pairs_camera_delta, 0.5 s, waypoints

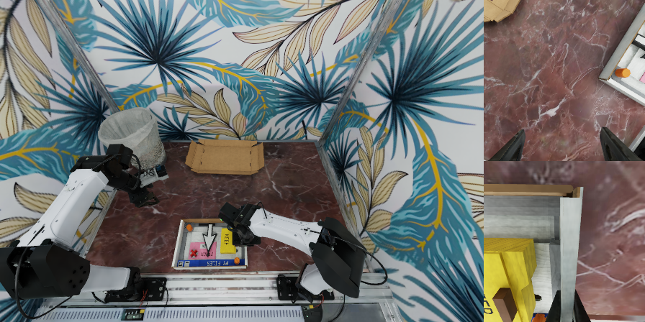R 14 321 706, -2 62 78, 100 0 3, 9. L -341 126 682, 28 45 85, 51 68 -53, 74. Camera 798, 1 -62 -78

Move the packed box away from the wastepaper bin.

R: position x=+114 y=-56 z=+36 rotation rx=+0.1 ry=-6.8 rz=-9.5 grip=-9 | L: position x=+0 y=+0 z=+0 grip=+1
